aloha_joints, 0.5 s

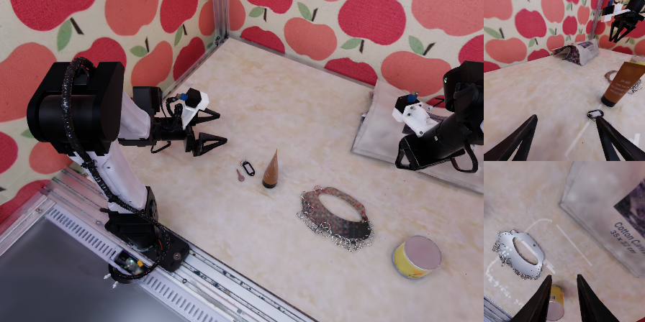R joints 22 115 105 -67 -6 -26, 399 -122 143, 16 19 -97, 75 -66 -1, 36. L joints 32 91 22 23 72 42, 304 305 91, 68 -69 -24, -70 -71 4, 84. Camera -96 -13 696, 47 29 -83, 52 -86 -1
[0.561, 1.587, 0.391, 0.398, 1.250, 0.731, 0.91, 0.385, 2.006, 1.827, -1.164, -0.113, -0.454, 0.39]

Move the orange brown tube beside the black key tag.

[0.583, 1.578, 0.383, 0.502, 1.252, 0.662, 0.92, 0.385, 2.006, 1.827, -1.164, -0.113, -0.454, 0.41]
